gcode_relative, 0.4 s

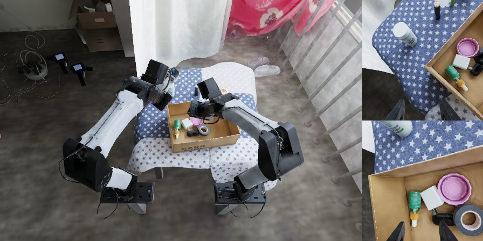R 313 -37 130, 38 37 -84, 2 -92 -40, 42. L 317 97 232, 55 -16 -82, -58 -78 -24, 43. Camera -198 34 901, 52 -2 -85, 1 -100 2

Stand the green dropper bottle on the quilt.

T1 G91 G1 X-21.9 Y-1.1 Z-11.8 A0.9 B1.5 C0.7 S39.4
